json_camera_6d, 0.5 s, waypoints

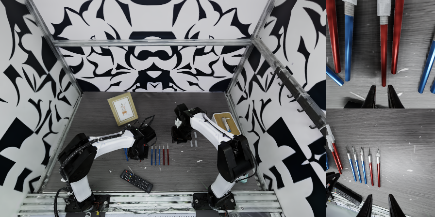R 68 179 850, -31 64 70, 95 20 24, 23. L -131 278 872, -4 64 76, 100 7 -1, 20. Camera 885, 1 -63 -78
{"right": {"position": [0.068, 0.179, 0.850], "rotation": [-0.010, -0.744, 0.669, 0.951, 0.200, 0.237], "gripper": 0.023}, "left": {"position": [-0.131, 0.278, 0.872], "rotation": [0.060, -0.761, 0.645, 0.997, 0.071, -0.008], "gripper": 0.020}}

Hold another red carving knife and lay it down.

{"right": {"position": [0.057, 0.165, 0.839], "rotation": [-0.010, -0.776, 0.630, 0.933, 0.220, 0.285], "gripper": 0.023}, "left": {"position": [-0.130, 0.271, 0.871], "rotation": [0.053, -0.775, 0.630, 0.999, 0.049, -0.024], "gripper": 0.021}}
